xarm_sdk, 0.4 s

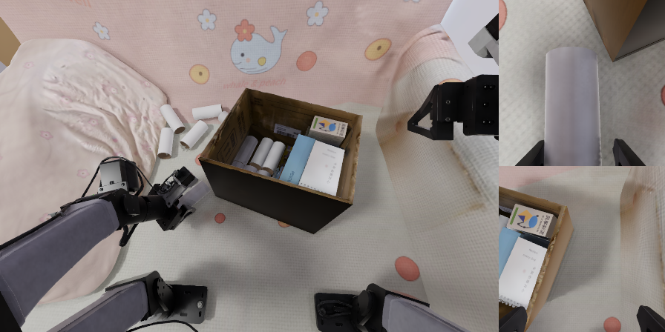R 270 -266 327, 49 1 -87, 0 -100 0, 92. L 228 212 25, 39 -39 -83, -68 -73 2, 53. Camera 50 19 565, 49 4 -87, 5 -100 -1
right.set_servo_cartesian([270.2, -265.6, 326.6, -179.7, -29.3, 0.0])
right.set_gripper_position(850)
left.set_servo_cartesian([227.6, 212.2, 25.2, 178.7, -33.6, -42.4])
left.set_gripper_position(491)

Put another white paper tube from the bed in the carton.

right.set_servo_cartesian([270.2, -265.5, 326.7, -179.7, -29.3, 0.0])
left.set_servo_cartesian([232.8, 214.9, 21.8, 179.6, -33.4, -42.9])
left.set_gripper_position(393)
